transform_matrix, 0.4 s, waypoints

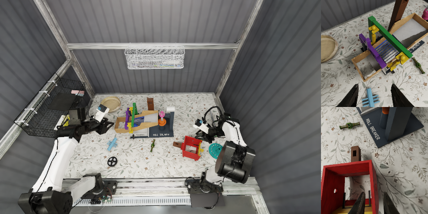R 257 -286 135, 20 65 -73, 91 -39 -10, 26. L 299 246 240, 62 -45 -65, -58 -81 1, 47. Camera -119 -55 894, 63 0 -78, -1 -100 -1
right matrix: 0.356 0.913 0.199 0.257 0.647 -0.395 0.653 -0.286 0.675 -0.103 -0.731 0.135; gripper: 0.026
left matrix: 0.528 -0.585 0.615 0.299 -0.376 -0.811 -0.448 0.246 0.761 0.005 -0.648 0.240; gripper: 0.047

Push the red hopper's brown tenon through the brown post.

right matrix: 0.215 0.952 0.216 0.251 0.674 -0.305 0.673 -0.285 0.707 0.001 -0.707 0.123
left matrix: 0.528 -0.585 0.616 0.299 -0.376 -0.811 -0.448 0.246 0.761 0.005 -0.648 0.240; gripper: 0.046
